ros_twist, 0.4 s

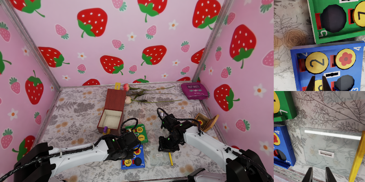R 171 -173 61, -3 35 -94, -3 -94 -35, 21. L 171 17 53, 23 -17 -96, -7 -98 16, 11. Camera -75 -23 810, 68 -5 -73, -7 -100 0

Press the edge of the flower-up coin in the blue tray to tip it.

right_twist: {linear: {x: 0.024, y: 0.121, z: -0.008}, angular: {x: 0.95, y: 0.01, z: 0.00}}
right_gripper: {position: 0.018}
left_twist: {linear: {x: 0.025, y: -0.056, z: -0.022}, angular: {x: 0.05, y: 0.43, z: 0.04}}
left_gripper: {position: 0.000}
